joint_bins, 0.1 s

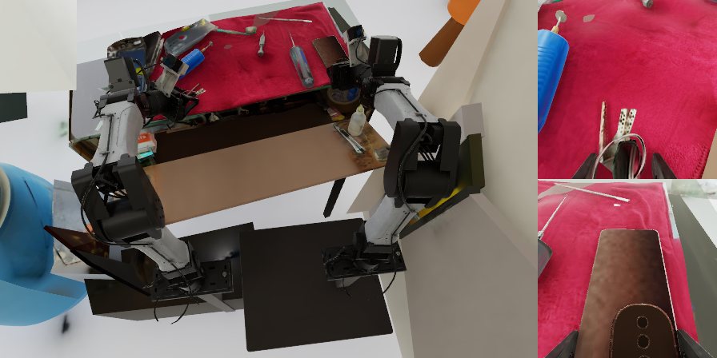R joints -8 95 69 -5 -19 -9, 493 -241 261, 85 22 -49, 23 -97 -3, 76. L joints 10 93 76 -32 42 40, 429 189 270, 60 -57 -56, -71 -70 -4, 45. Camera -165 25 889, 46 -3 -88, -11 -99 -2

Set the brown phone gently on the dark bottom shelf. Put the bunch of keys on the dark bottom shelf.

127 123 138 111 127 128 93 128 127 142 113 127 127 0
